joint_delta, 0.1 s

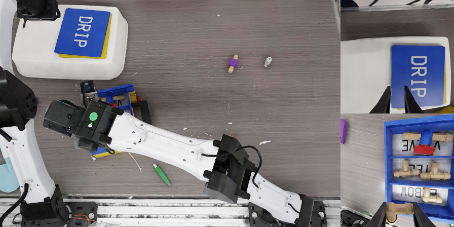R joints 71 138 137 -71 10 57, 201 192 124, 27 24 -93, 24 -96 -17, 37. L joints 6 135 138 -71 10 9, 536 333 158, 39 -12 -91, -9 -99 9, 22. Camera -8 -7 851, 33 1 -94, 0 -100 -2

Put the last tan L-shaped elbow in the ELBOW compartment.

R499499490507498498463 L500500500500500500499
